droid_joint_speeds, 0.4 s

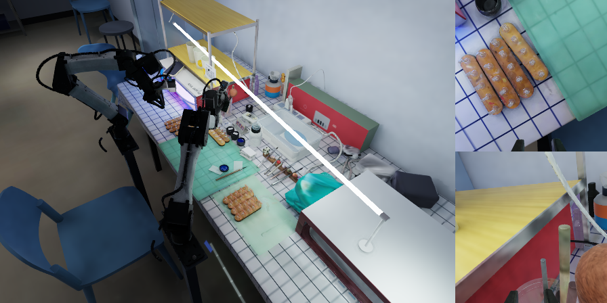R joints 48 150 109 38 9 15, 498 200 138, 78 63 -5, 60 -76 -25, 18. L joints -16 53 50 -63 6 14, 196 236 170, 36 -21 -91, -51 -86 0, 19. Camera -133 -806 907, 39 60 -70, 84 -55 -1

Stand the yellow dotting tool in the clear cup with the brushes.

[0.00, -0.10, -0.12, 0.05, 0.00, 0.00, 0.81, 0.00, 0.00, 0.00, 0.00, 0.00, 0.00, 0.79]
